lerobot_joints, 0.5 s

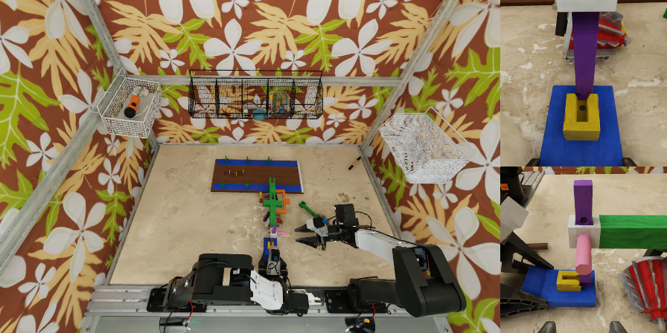R joints 6 76 23 -7 -73 -61, 195 -120 99, 3 96 -26, 100 -3 0, 34. L joints -92 120 60 -33 -68 -92, 142 -20 21, 92 -2 -39, -3 -100 -3, 51. Camera -109 64 874, 63 0 -78, 0 -100 1
{"right_j1.pos": 6.0, "right_j2.pos": 76.4, "right_j3.pos": 23.2, "right_j4.pos": -7.2, "right_j5.pos": -73.3, "right_j6.pos": -60.6, "right_grip.pos": 37, "left_j1.pos": -92.3, "left_j2.pos": 120.0, "left_j3.pos": 59.8, "left_j4.pos": -33.2, "left_j5.pos": -67.6, "left_j6.pos": -92.1, "left_grip.pos": 56}

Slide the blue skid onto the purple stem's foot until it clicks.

{"right_j1.pos": 6.7, "right_j2.pos": 76.5, "right_j3.pos": 22.7, "right_j4.pos": -5.0, "right_j5.pos": -72.8, "right_j6.pos": -59.0, "right_grip.pos": 37, "left_j1.pos": -91.9, "left_j2.pos": 119.8, "left_j3.pos": 59.3, "left_j4.pos": -31.2, "left_j5.pos": -67.6, "left_j6.pos": -90.2, "left_grip.pos": 12}
